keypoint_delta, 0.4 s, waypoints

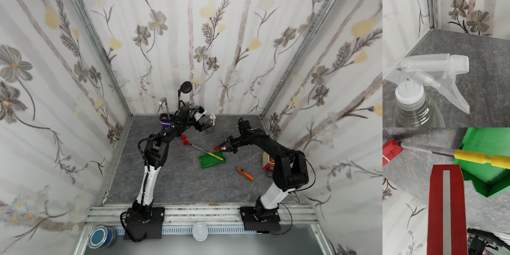R 188 748 445, -77 63 4, 39 52 -76, 27. L 112 715 641, 92 27 29, 30 1 -95, 96. Camera 897, 1 78 63, 100 -1 0

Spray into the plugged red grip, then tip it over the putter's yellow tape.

R497502493518526452497491490 L488499497501502496498505504
